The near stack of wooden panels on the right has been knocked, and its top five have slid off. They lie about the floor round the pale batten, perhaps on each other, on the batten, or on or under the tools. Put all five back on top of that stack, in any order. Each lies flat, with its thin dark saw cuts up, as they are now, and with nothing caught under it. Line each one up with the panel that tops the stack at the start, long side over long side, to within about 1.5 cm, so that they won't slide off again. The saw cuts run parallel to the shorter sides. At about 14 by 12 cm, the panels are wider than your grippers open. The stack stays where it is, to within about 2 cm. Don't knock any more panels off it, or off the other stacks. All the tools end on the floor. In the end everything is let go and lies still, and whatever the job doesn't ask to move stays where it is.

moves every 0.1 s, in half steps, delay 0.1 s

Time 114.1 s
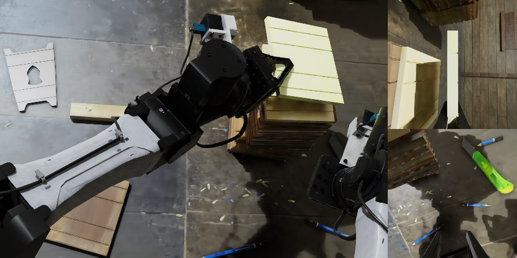C566 R579677301509596526593502463032 L560654343582524553526403503010

L500494500
hold
hold
hold
hold
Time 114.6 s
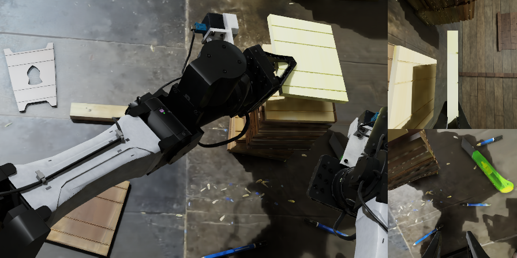C566 R579677301509596526592502462032 L560652343582522553524403503010

L497512490502502500492
L494522481502506498492
L494528481502506498492
L497516486504506496492
L503500492507504495492
L505496494509504495492
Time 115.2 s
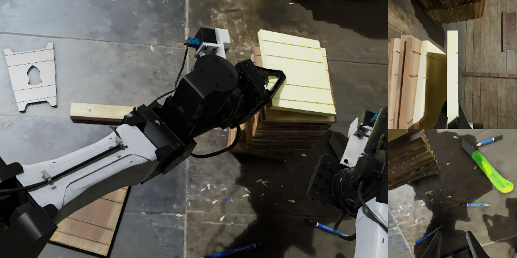C566 R579677301509596526592502462032 L558660341582524552526403504010

L507500495506504497492
L507508495504504496492
L506514497504504496492
L504516496502504496492
L502516496503504492492
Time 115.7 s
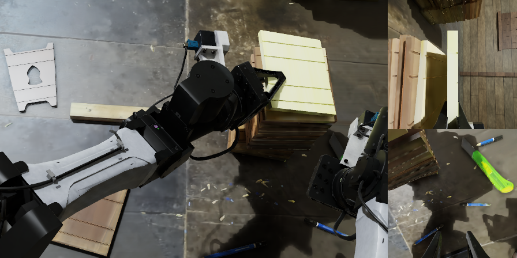C566 R579677301509596526592502462032 L558661341582521553523403502010

L502512496503504488492
L502506496501504490492
L504504496501504494492
L504502496
L502502496
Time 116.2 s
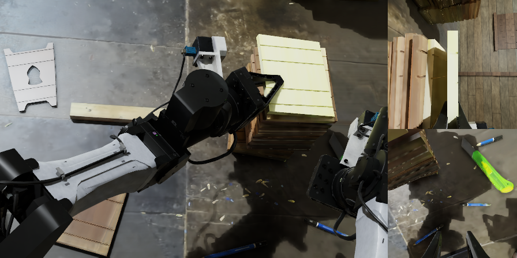C566 R579677301509596526592502462032 L558663341583516553519402501010

L502502496
L502502496
L502502498
hold
hold
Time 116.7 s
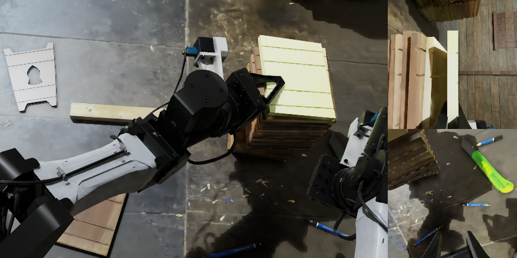C566 R579677301509596526592502462032 L559663340584516552518402501010

L504488498499502508537
L506476499500500516537
L506476501499500530526
L500498500495498546500
L496498496497498552500
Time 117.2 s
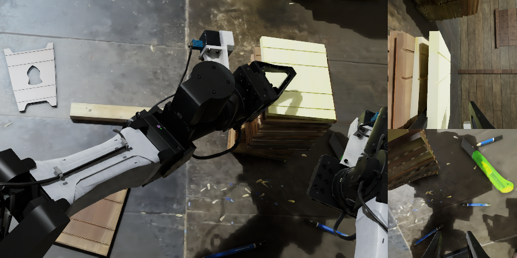C566 R579677301509596526592502462032 L561661341584520550523403501045

L493498493498498556500
L481502492499498552500
L471508493499498548500
L456516494498494536500
L450512495499492526500
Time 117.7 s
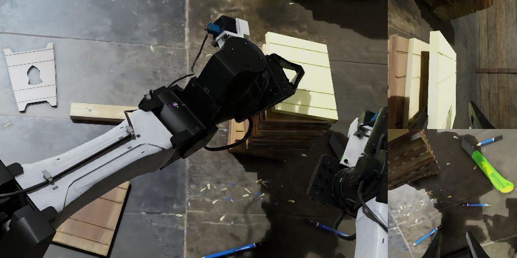C566 R579677301509596526592502462032 L561660341577540549546411501045

L456498498500492516500
L456488496503490512500
L458488496503488510500
L456488500503486508500
L456486500503486508500
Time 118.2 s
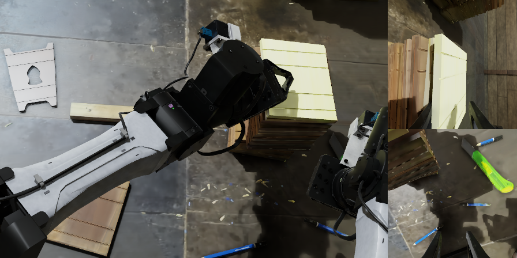C566 R579677301509596526592502462032 L557662339573546550551414503045

L460486500501486506500
L460486502501486506500
L466484503502488504500
L472480503502490504500
L474478503502492502500
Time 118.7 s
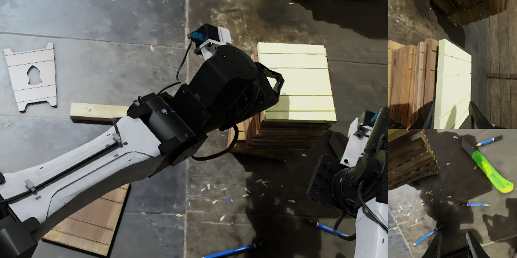C566 R579677301509596526592502462032 L554663339570547553553415505045

L476480502502492502500
L476480502502492502500
L478480502502492502500
L480484502502494502500
L486496503
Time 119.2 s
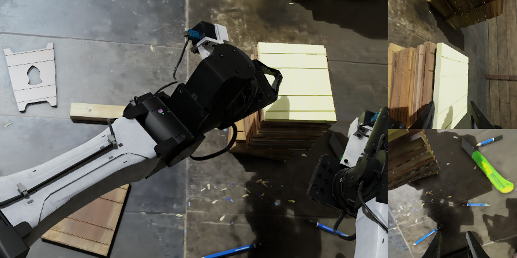C566 R579677301509596526592502462032 L553660339570545555552415505045

L492508501
L496514498495500506500
L500512496
L502508498
L504502500
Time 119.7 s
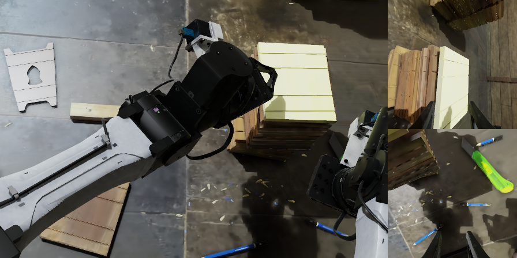C566 R579677301509596526592502462032 L551660339568548556554416507045

L506500501
L506498501
L506498501
L504498500
L504498500
L504498500
L504498500
L504498500
L504500500
hold
L502504500
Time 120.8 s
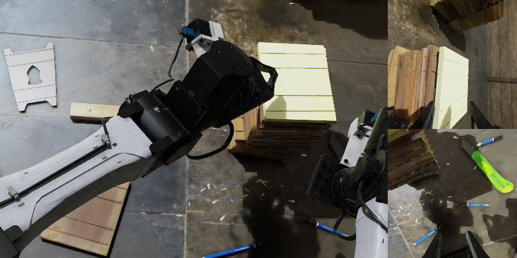C566 R579677301509596526592502462032 L551660340568547556554416506045

L502504500
L492498501500496498500
L482492500502492496500
L466474501503486492500
L452460499503482488500
R475484508500488496500 L443442508503482488500
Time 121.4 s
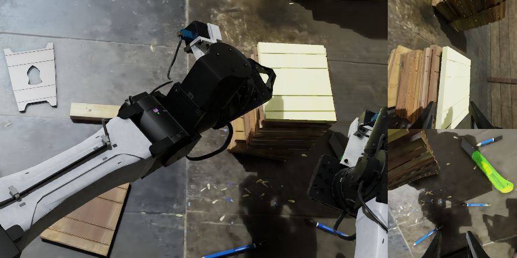C566 R579677301509596527592502462032 L550661339567548557553416508045

R450470515503474494500 L442426518507484487500
R453472511503476494500 L454442519507488491500
R443478504503474494500 L445452523505490494500
R436486500499470492500 L435452526502490496500
R442492498497474494500 L442454518502492496500
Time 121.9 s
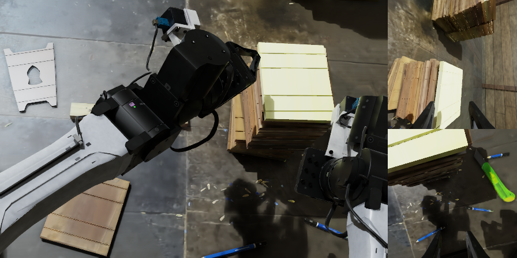C566 R570672305508594532598499480032 L540654344564544563549413511045

R442490498499472494500 L434446518502494496500
R440492496501472492500 L432442513
R446494495501476492500 L443450508
R442496492503474492500 L433454509
R443498490503472490500 L427460505502502498500
